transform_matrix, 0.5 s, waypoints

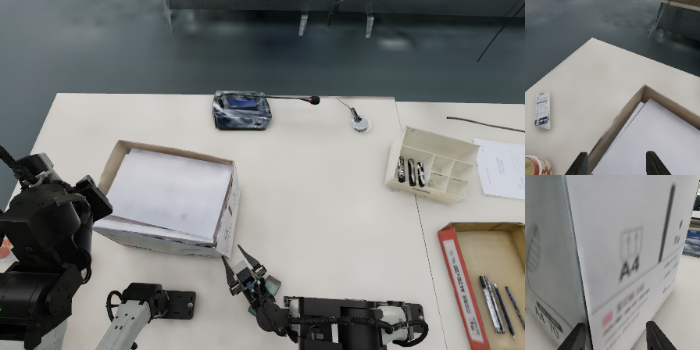R 133 110 95, 80 61 0, 61 -80 1, 46. L 218 390 353, 74 47 -48, 54 -84 0, 43. Camera 58 26 835, 38 2 -92, 5 -100 0
right matrix: 0.000 0.605 0.796 0.133 0.007 -0.796 0.605 0.110 1.000 0.006 -0.005 0.095; gripper: 0.046
left matrix: 0.409 0.537 0.738 0.218 0.256 -0.844 0.472 0.390 0.876 -0.004 -0.482 0.353; gripper: 0.043

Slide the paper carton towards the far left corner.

right matrix: -0.005 0.628 0.778 0.127 -0.005 -0.778 0.628 0.112 1.000 -0.001 0.007 0.095
left matrix: 0.409 0.537 0.738 0.218 0.256 -0.844 0.472 0.391 0.876 -0.004 -0.482 0.353
